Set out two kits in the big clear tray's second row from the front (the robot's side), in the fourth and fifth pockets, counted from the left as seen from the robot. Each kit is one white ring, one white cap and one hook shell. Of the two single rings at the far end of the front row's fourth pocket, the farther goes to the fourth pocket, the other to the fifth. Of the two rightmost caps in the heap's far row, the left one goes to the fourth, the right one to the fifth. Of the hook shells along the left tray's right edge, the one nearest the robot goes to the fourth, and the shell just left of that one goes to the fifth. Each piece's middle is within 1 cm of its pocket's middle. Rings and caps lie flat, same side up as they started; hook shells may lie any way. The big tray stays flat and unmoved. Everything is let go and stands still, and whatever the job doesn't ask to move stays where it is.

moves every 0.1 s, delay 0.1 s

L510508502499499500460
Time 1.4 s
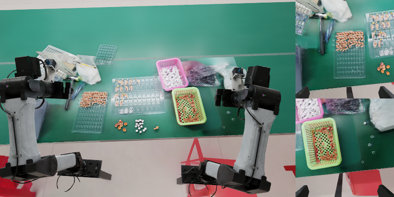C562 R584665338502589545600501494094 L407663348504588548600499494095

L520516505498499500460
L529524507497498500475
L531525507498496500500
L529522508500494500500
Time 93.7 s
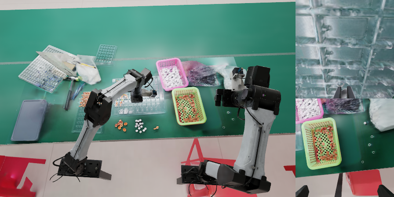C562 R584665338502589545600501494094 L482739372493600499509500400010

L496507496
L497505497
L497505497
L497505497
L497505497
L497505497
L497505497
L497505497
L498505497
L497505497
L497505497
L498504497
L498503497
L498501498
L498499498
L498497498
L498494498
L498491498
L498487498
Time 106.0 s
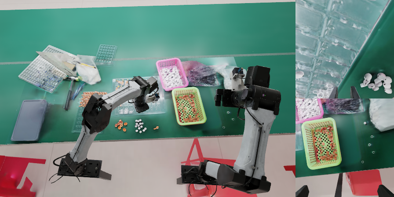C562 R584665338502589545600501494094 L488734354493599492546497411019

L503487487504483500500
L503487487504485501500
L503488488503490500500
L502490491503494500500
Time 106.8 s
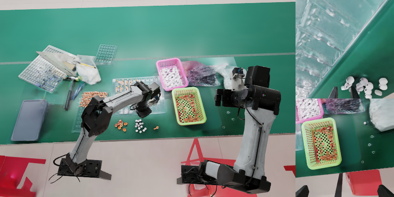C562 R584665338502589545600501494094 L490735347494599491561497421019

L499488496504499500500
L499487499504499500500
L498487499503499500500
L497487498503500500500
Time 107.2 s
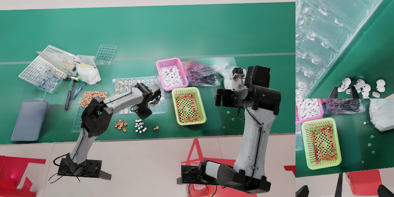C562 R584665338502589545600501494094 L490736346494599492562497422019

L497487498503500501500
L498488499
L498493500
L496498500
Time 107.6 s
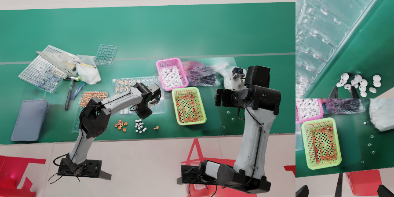C562 R584665338502589545600501494094 L491733346496600493562497422019

L496500501
L497501501
L498501501
hold
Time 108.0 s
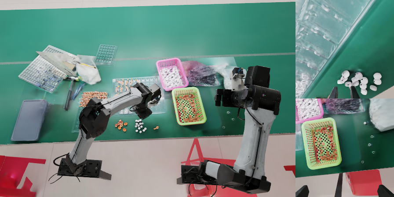C562 R584665338502589545600501494094 L490733345494600494562499422019

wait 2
L499507498
L499512496
L498515495
L500514497
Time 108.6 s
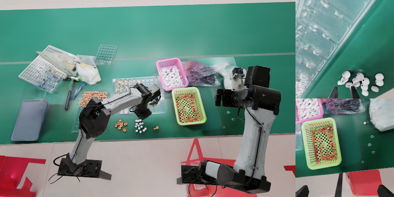C562 R584665338502589545600501494094 L489735345493600494562499422019

L503512500
L505510501502500497500
L504512500
L503512500
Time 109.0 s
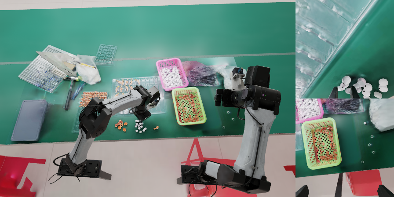C562 R584665338502589545600501494094 L488738344493600494562499422019

L504512500
L504510501
L503509500
L502507499
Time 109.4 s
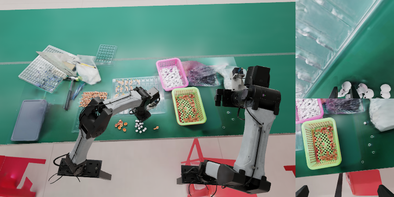C562 R584665338502589545600501494094 L489739345494600495562500422019

L502507498
L501507498
L501507497
L500506498
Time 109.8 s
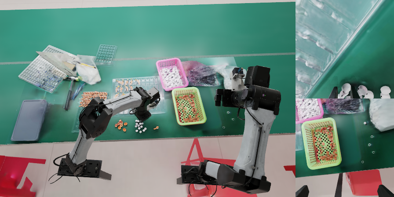C562 R584665338502589545600501494094 L489740345495600496562500422019

L500505498
L500503499
L500503499
L499503499
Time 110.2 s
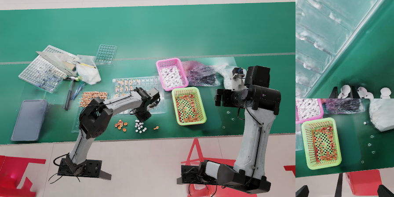C562 R584665338502589545600501494094 L489740345495600496562500422019

L499503499
L499503499
L499502499
hold
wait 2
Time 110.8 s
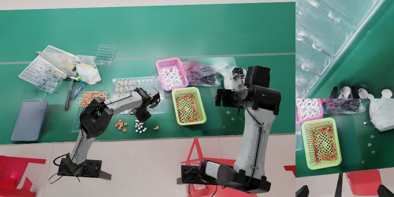C562 R584665338502589545600501494094 L489741345495600495562500422019

L500500499500500501490
L500500499499500500490
L500500500500500500494
hold
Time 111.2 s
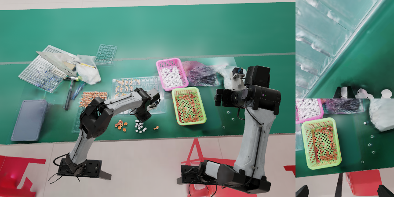C562 R584665338502589545600501494094 L489741344495600495562500422010

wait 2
L500498500
L500497500
L500495500
L500493500
L500490500
L501487501
L502482502
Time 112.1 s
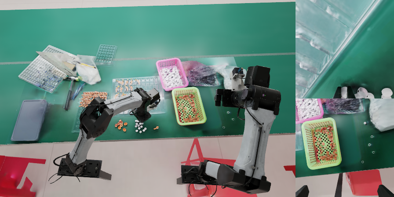C562 R584665338502589545600501494094 L489741344494600494562500422010

L503478503
L502476502
L502474502
L502477503
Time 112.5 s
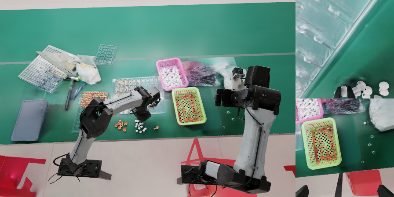C562 R584665338502589545600501494094 L489738344492599493562499422010

L503480503
L503483503502500498500
L503483503502500498500
L504484504503500497500
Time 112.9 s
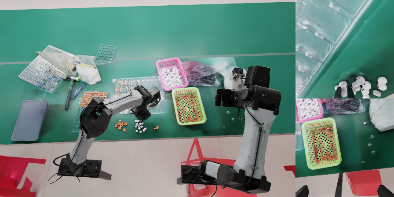C562 R584665338502589545600501494094 L488737344492599493562499422010

L504485504503500497500
L503487503502500497500
L503487503502500497500
L503489503502500498500
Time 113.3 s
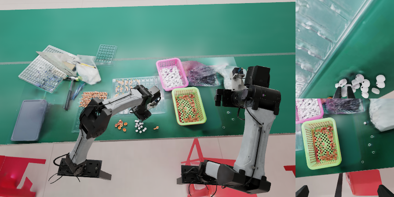C562 R584665338502589545600501494094 L489735344492599493562499422010

L502494502
hold
L499502499
L499503499
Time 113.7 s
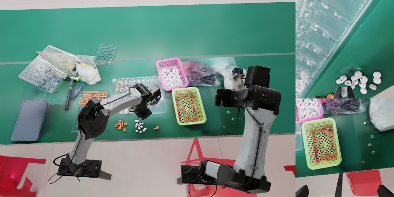C562 R584665338502589545600501494094 L490732345494600495562500422010

L499503499
L499502499
L499502499
L499502499
L499502499
L499502499
L499502499
L494501508500506500500
L488500517500513500500
L483499526500519500500
L479497534500522500500
L479497538500524500500
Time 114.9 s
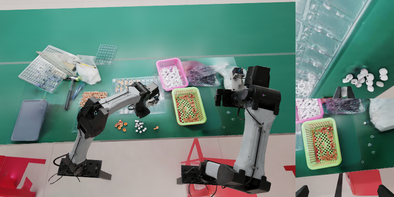C562 R584665338502589545600501494094 L487731348495600495553499416010

L478501536500526502500
L478507531498527504500
L479509526498527504500
L483509520498521504500
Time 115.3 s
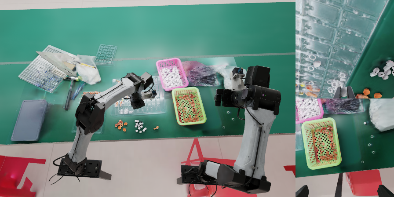C562 R584665338502589545600501494094 L483728360496600498534500406010

L485509517498519503500
L487509516498517503500
L488510515498516503500
L490511511498511503500
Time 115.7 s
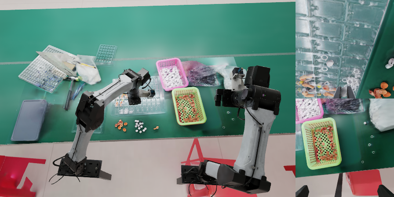C562 R584665338502589545600501494094 L479728364495600499517500401010

L491513509498507502500
L491514508498504502500
L490516509498503502500
L490518509498502502500
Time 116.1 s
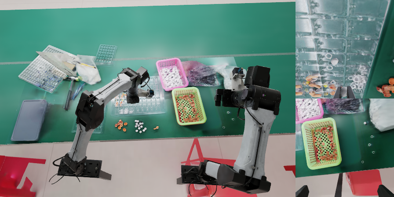C562 R584665338502589545600501494094 L478728366494600499510500401010

L490519509
L492518508
L494517507
L494516505
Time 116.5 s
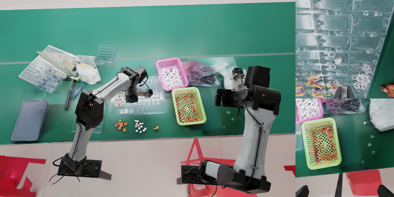C562 R584665338502589545600501494094 L476729368494600499509500400010

L495516504
L495515504
L495515504
L495513503
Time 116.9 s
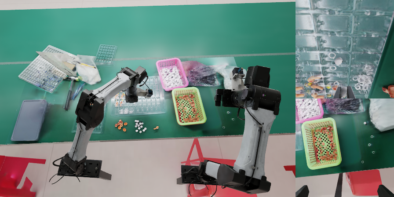C562 R584665338502589545600501494094 L476730368493600498509499400010

L497507502
L499501501
hold
hold
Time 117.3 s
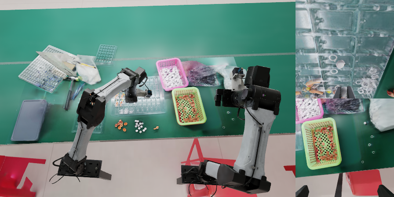C562 R584665338502589545600501494094 L475733369492600498509498400010

hold
L499505501
L498510502
L498511503
L498512503
L499512503
L499511502
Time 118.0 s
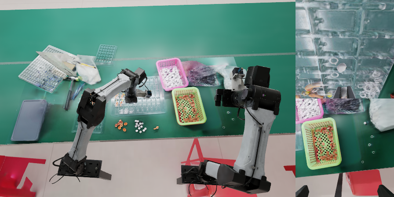C562 R584665338502589545600501494094 L474735370492600498509499400010

L500511502
L500511502
L499509501
L499509501
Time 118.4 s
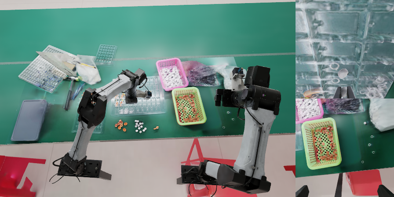C562 R584665338502589545600501494094 L475738370492600498508499400010

L499508501
L499507501
L498506501
L498504500
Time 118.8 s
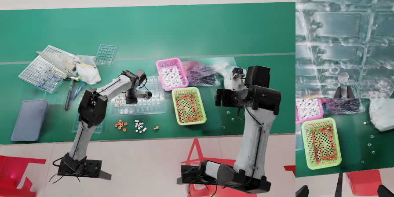C562 R584665338502589545600501494094 L475739370493600498508499400010

L498504500
L498504500
L499504500
L499503500
L500503499
L500502499
hold
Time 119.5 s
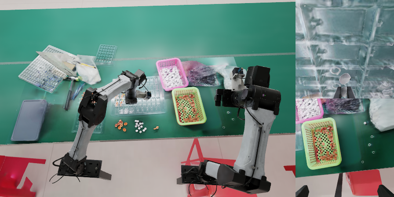C562 R584665338502589545600501494094 L474740371492600498509499400010

hold
hold
L501500500500500499510
L501500500500500499510
L502499500500500499506
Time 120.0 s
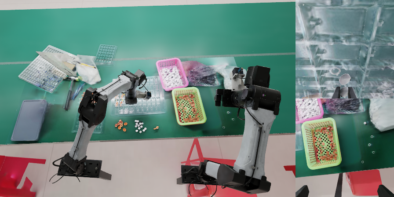C562 R584665338502589545600501494094 L474741371492600498509499400016

L502499500
L502498500
L502498500
L502497500
L502496500
L502494500
L502493501
L502490501
L503487501
L502483501
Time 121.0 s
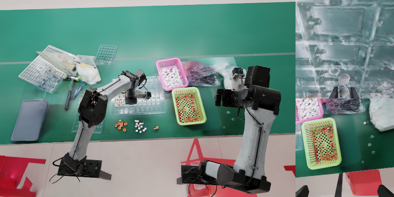C562 R584665338502589545600501494094 L474740370492600497509498400019

L501481501
L500479499
L499477499
L499479499
